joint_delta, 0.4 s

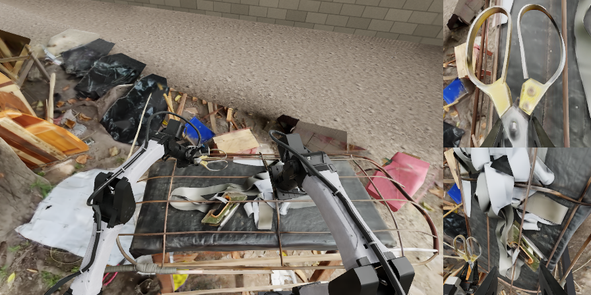R joints 9 83 82 -69 0 91, 313 -256 207, 34 7 -94, -93 -14 -35, 39. L joints -22 146 136 -53 24 63, 529 25 79, 24 -53 -81, -97 -6 -25, 29. Camera -70 -59 830, 67 -3 -74, -2 -100 2

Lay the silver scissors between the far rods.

R497504503496505492501 L515567586463536535471
